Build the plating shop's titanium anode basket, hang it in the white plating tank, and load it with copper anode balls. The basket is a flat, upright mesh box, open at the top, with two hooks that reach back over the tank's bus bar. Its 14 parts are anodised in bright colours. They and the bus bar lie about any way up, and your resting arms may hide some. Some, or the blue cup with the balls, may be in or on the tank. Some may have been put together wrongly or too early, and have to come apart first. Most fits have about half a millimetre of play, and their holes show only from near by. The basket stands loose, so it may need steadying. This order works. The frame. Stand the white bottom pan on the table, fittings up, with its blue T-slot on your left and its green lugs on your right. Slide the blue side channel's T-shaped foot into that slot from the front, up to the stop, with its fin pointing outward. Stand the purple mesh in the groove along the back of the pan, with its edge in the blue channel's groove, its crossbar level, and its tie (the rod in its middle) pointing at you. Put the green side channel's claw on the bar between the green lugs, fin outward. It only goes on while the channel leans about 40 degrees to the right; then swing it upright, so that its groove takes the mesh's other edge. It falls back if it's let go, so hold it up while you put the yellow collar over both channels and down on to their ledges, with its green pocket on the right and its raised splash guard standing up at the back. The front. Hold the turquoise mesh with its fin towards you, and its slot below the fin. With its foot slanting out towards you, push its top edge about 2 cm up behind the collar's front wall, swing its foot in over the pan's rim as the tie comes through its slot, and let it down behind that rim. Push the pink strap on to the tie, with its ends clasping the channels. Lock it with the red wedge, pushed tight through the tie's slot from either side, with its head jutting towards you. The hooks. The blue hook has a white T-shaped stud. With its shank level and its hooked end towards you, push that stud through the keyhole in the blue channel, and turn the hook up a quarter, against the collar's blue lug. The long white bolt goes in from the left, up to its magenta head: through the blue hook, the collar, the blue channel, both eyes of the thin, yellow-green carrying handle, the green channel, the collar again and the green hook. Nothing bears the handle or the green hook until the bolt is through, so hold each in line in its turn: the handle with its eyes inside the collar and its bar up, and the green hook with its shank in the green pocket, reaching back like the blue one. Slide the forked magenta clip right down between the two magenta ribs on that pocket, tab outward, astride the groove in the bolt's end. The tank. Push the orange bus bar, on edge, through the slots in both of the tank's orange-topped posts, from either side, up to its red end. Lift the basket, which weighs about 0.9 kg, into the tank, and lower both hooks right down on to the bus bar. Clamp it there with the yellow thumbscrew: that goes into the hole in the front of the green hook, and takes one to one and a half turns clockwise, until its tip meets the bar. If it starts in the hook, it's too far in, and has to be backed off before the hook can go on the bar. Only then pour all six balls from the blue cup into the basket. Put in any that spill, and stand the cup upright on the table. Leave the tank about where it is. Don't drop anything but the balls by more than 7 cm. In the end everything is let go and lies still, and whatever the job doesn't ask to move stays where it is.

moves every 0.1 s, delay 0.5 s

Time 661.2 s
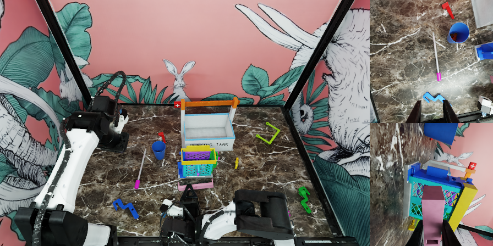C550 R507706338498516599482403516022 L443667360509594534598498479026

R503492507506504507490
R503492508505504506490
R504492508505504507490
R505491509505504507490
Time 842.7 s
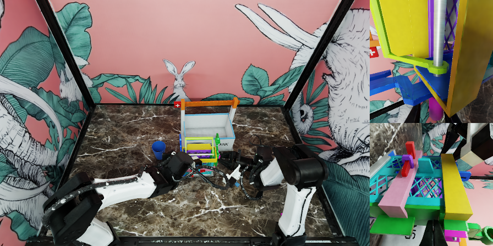C550 R536697368404506528494400501000 L489691369501550586502586450027

L500500501500500501494
L500500501500500500495
L500500501500500500495
L502500501500500500507
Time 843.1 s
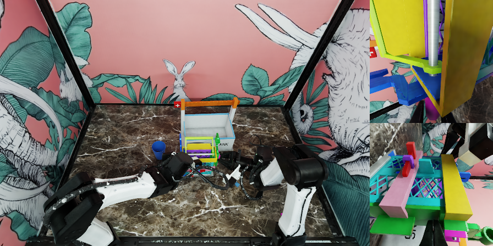C550 R536697368404506528494400501000 L489692369501551586501586449018

L504500501
L506500501
L508499500
L509499500
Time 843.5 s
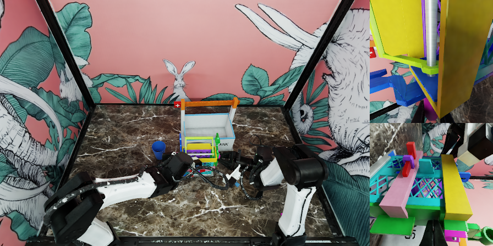C550 R536697368404506528494400501000 L489692369501551586501586449017

L510500500
L509500499
L509500498
L508500497
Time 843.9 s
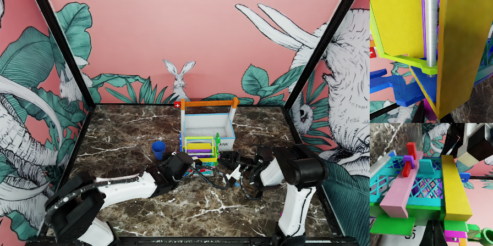C550 R536697368404506528494400501000 L489692370500551586501586449017

L508500497
L508500497
L508500497
L507500498
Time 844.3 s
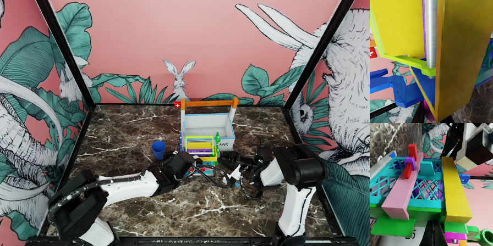C550 R536697368404506528494400501000 L490692371498550587501587450017

L505500498
L503500498
L503499499
L502499499
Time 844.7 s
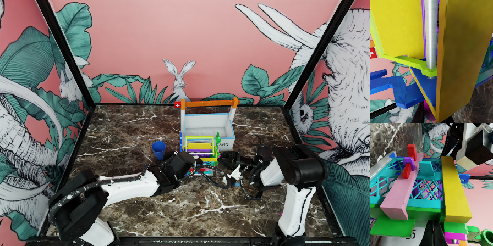C550 R536697368404506528494400501000 L490692370498550586501586450017

L502499499
L502499500
hold
hold
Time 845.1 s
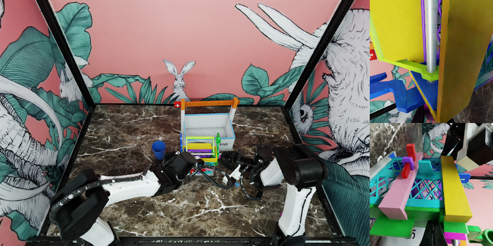C550 R536697368404506528494400501000 L491693370499551586501586449017

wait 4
L503499500
L504498500
L505498500
L506498500
L504499501
L503499501
L503499501
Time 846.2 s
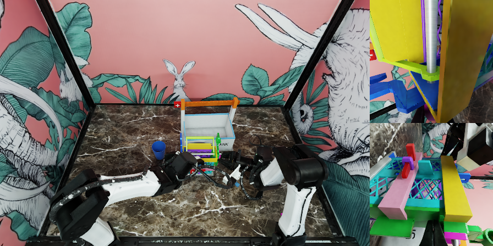C550 R536697368404506528494400501000 L491693370499551586501586449017

L503499501
L503498501
L503499500
L502499500
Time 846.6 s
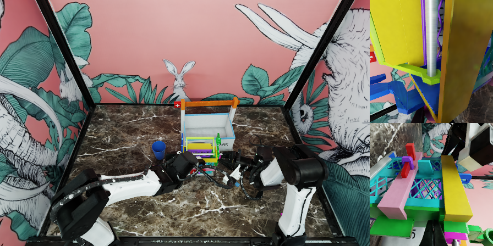C550 R536697368404506528494400501000 L492693370500552585501585448017

L502499500
L502499501
L502499501
L502499501
hold
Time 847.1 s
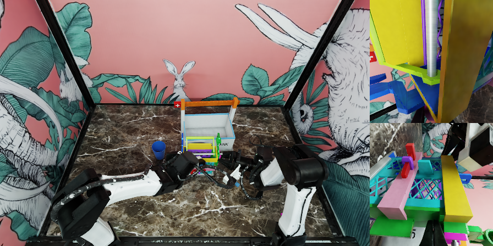C550 R536697368404506528494400501000 L493693370499552586501586448017

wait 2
R501501500500500500490 L501499500500500500522
R502502500 L501499500500500500522
R502503500 L497499501500499501513
R502504499 L491501502500498502500
R501502499 L491501501500498502500
L492501501500498502500
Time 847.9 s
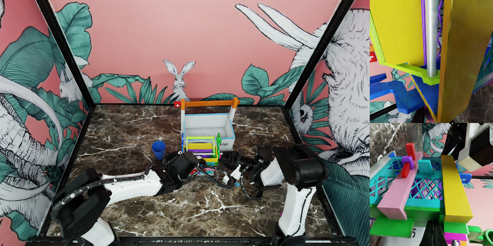C550 R536697369404506529494400501000 L493692370500551586501586449021

L493501500
L493501500
L494501500
L494501500
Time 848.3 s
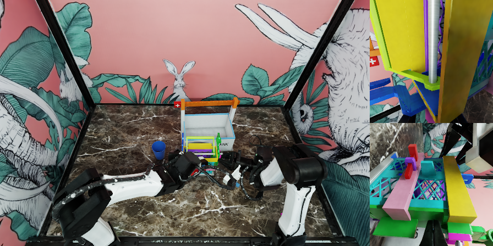C550 R536698368404506528494400503000 L495692370502551586502586449038

L495501499
L496501499
L496501498
L496501498
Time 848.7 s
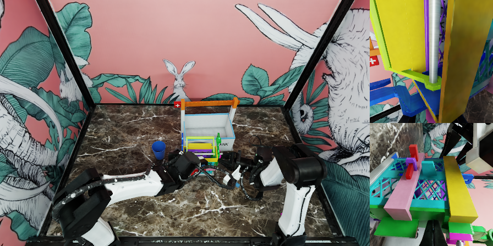C550 R536698368404506528494400502000 L495692370502551586502586449038

L496501498
L497501499
hold
hold
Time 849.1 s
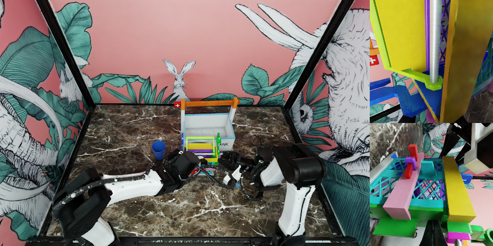C550 R537698368404506528494400501000 L495692370502551586502586449038

hold
R505501501 L500499497
R510501501 L500497495
R513501501 L501496493
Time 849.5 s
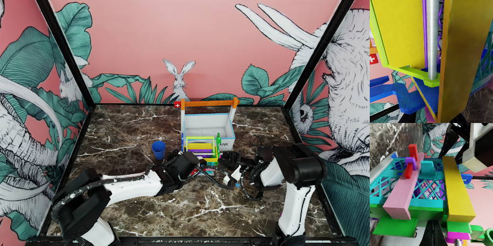C550 R537698368404506528494400501000 L494692370501551586501586449038

R512501500499499499500 L501496492
R510501499498499499500 L503496491
R509501499497500500500 L503496490
R509498501496501500500 L502496491
R510497502495501500500 L501496491499499498500
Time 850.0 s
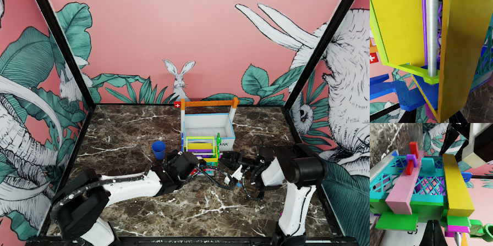C550 R539698369404505529494400501000 L493692369500551586501586449038

R511496504493503500500 L500496492499498497500
R511495506493504501500 L499496492499497497500
R511495509490506501500 L497495493498496495500
R511497511488508501500 L495494494497495494500
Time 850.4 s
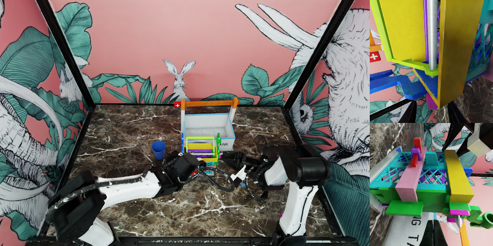C550 R543699369405506530494400502000 L493690367500551586500586449038

R514496515484511502500 L491493497496493492500
R516496518482513502500 L487493500495491491500
R519498519479515502500 L484492504494490489500
R520499520478516502500 L482493506493489487500
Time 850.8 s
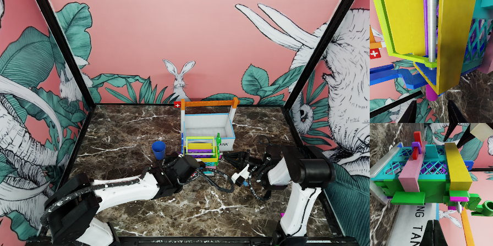C550 R547700371406508533494400508000 L492690365499552585501585448038

R522501519477517503500 L481494506491488485500
R523502518477518503500 L481495506490488484500
R524503516476519503500 L478496507489486482500
R525502514476519503500 L476496507488485481500
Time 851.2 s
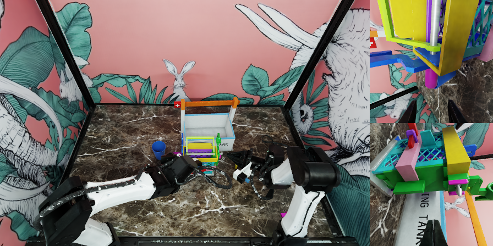C550 R551700373409512540497402522000 L487689364494555583508584446038

R525501512477519503514 L475497506488485481500
R526502511477519504507 L476496506487485480500
R526504508477519504506 L476497505487485480500
R526504506477520504500 L476496505487485480500
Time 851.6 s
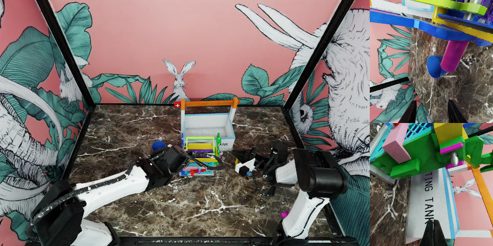C550 R557702377416520551503409541000 L477687367488561578525578443038

R526503503478520503507 L489498501491491484500
R527501501478520503506 L501500498494497489500
R527501499478520503508 L510501497496501493500
R528502497478520504506 L511499499498502494500
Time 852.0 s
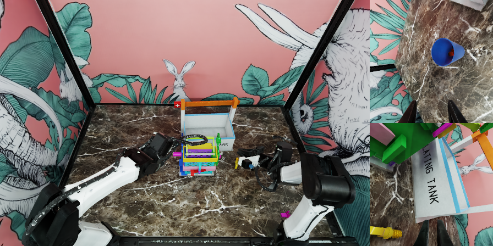C550 R565703380426530560514420558008 L465686370484571569548567443038

R527503493478520504509 L510497500499501495500
R527504491478521504506 L510496501499501495500
R526502488479521503508 L508496502500501496500
R525501487480521503505 L507497502
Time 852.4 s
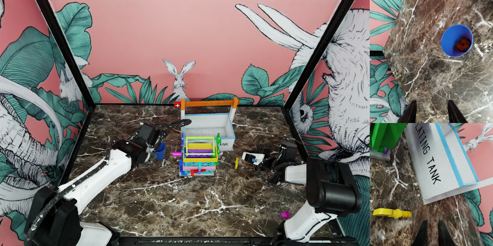C550 R572706380437542565528434569014 L458686371484577561562556445038

R525500484480521503508 L504500501
R525500482480521503506 L502501501
R524500479480521502508
R524499477480521502505
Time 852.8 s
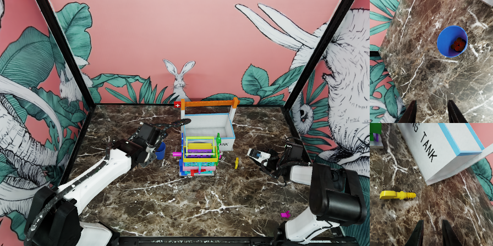C550 R581709377448554566543450575024 L459686370486579560563554444038

R522499474480521502500
R522498472480522502500
R520498468480522501500
R520497466480522501500
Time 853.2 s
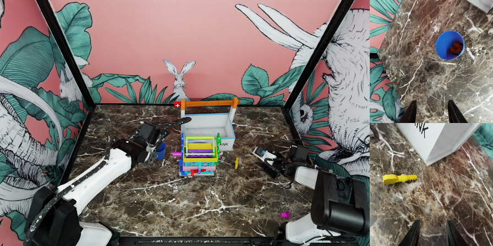C550 R588710372460566564559465573034 L460685370488579560564552444038

R519496464480522501500
R518496462480522501500
R516495459480521500500
R514494456479521500500
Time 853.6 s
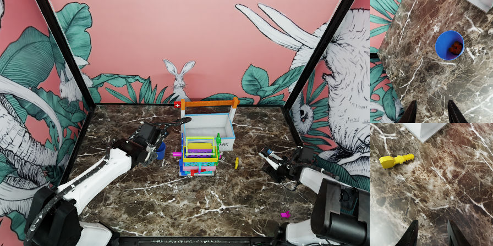C550 R594712365471577557573479565038 L460685370488579560564552444038

R513492454479521499500
R511491452479522499500
R509490449479522499500
R508490446479521498500
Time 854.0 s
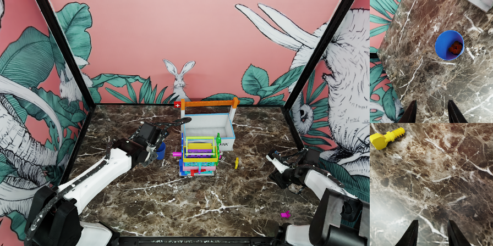C550 R600712355482586547586490551038 L460685370488579560564552444038

R505491460484515499500
R503490462485514499500
R502489465486513499500
R502488466487512498500
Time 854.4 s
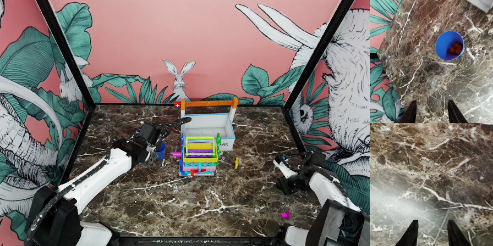C550 R604711343491594533594497534038 L460685371488579560564552444038

R501489474490509498500
R500490476491508498500
R500490478492507499500
R500489479493507499500
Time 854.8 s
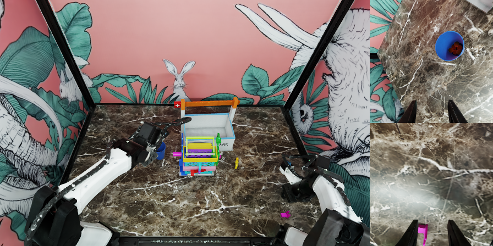C550 R606710332496598520598500519038 L460685371489579560564552444038

R500489481493506499500
R499490483494505499500
R499490484494504498500
R499490484494504498500
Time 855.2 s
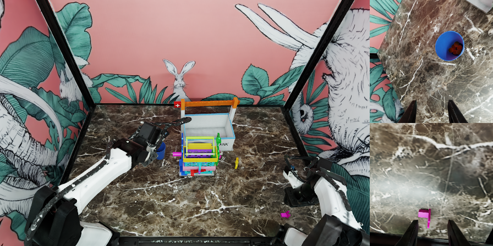C550 R606708325499599511599500510038 L460685371489579560564552444038

R499490484495504499500
R499491488496503499500
R499492490497503499500
R499492493497502499500
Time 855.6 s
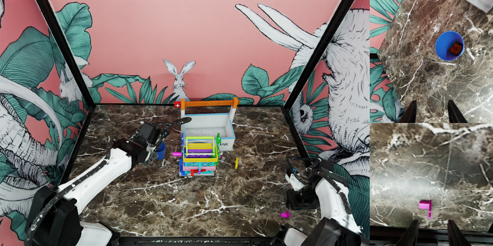C550 R607707321500600507600500505038 L460685371489579560564552444038

R499492494
R499492494
R499493495
R499494496
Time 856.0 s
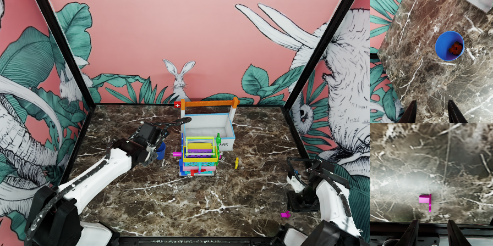C550 R607707319501600504600499502038 L460685371489579560564552444038

R499496496
R499498497
hold
hold
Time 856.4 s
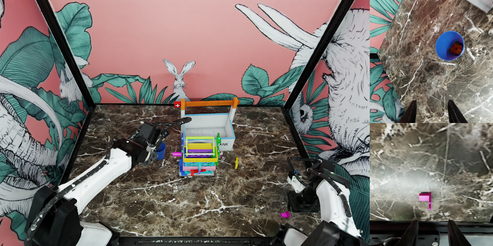C550 R607706318501600503600499501038 L460685371488579560564552444038

hold
hold
hold
hold
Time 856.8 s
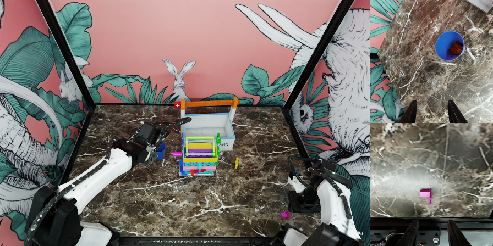C550 R606705317501600501600499500038 L460685371488579560564552444038

R500512502
R500521502
R500529502499500501500
R499529500
R500525502
R500521502
R500518501
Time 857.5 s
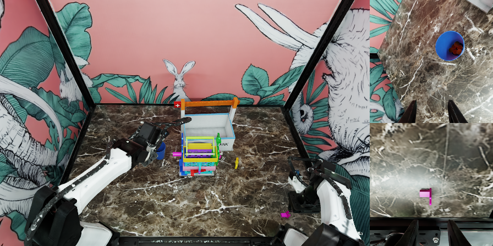C550 R607705317501600502600499500038 L460685371488579560564552444038

R500513501
R499513499
R498514498
R497516497
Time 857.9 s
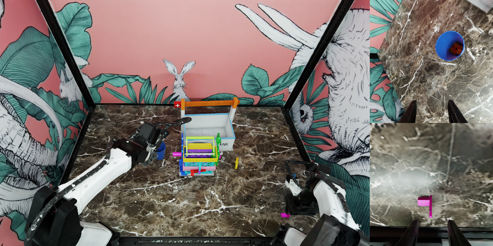C550 R607713317500600500600500500038 L460685371488579560564552444038

R497517497
R498514497
R498510498
R498507497
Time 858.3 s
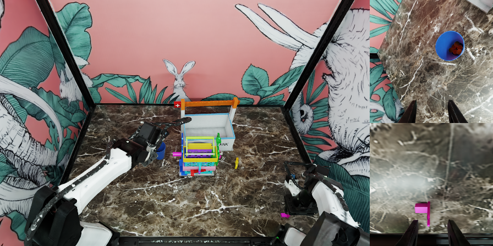C550 R607715318501600502600499500038 L460685371488579560564552444038

R497507497
R497507496
R497507496
R497506496
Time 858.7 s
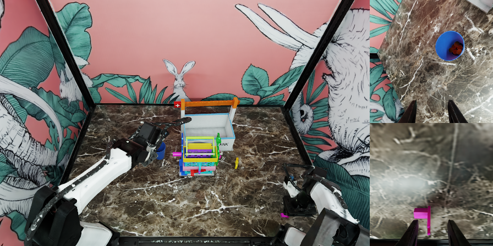C550 R607718318501600501600499500038 L460685371488579560564552444038

R498503498
hold
hold
hold
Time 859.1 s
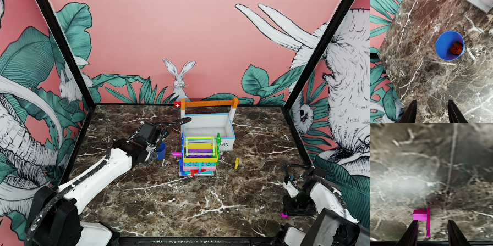C550 R607718318501600501600499500038 L460685371488579560564552444038

hold
R500502498
R499503497
R500503497500500500462
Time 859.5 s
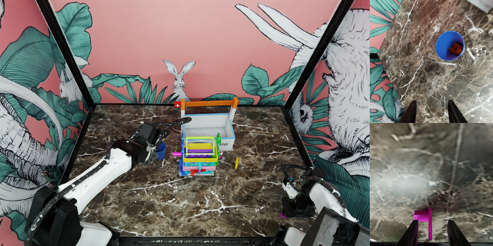C550 R607719317501600501600499500038 L460685371488579560564552444038

R500501499500500500462
R501499500501500500484
hold
hold
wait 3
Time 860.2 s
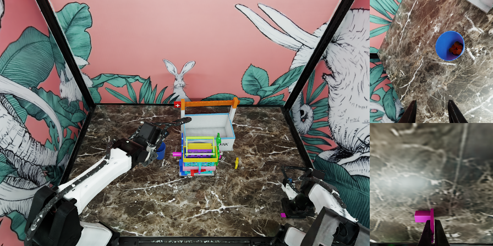C550 R606720316500600500600500500003 L460685371488579560564552444038

hold
hold
hold
R500498500
R500495500
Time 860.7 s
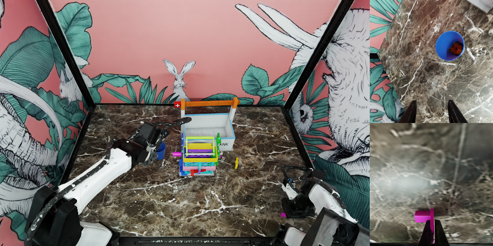C550 R606720316501600500600499500003 L460685371488579560564552444038

R500493500
R500490500
R500489501
R501487503
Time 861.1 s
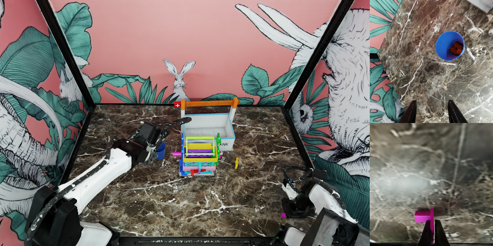C550 R606720316501600501600499500004 L460685371488579560564552444038

R501487503
R500487503
R499485503500499500498
R498484503500498500498
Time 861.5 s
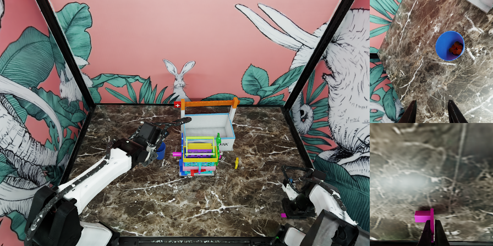C550 R606719316500600500600500500004 L460685371488579560564552444038

R491481507500492500498
R483480511500486500498
R475484514499481500498
R472489515499479501498
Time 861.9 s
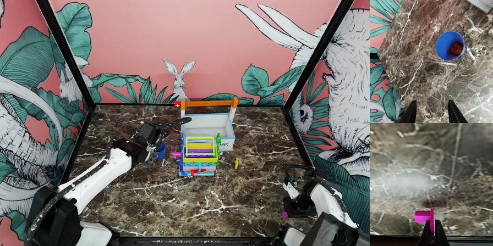C550 R606717316500600501600500500004 L460685371488579560564552444038

R471493515499479501498
R472494516499479500498
R472494518500479500498
R472494520501479500498
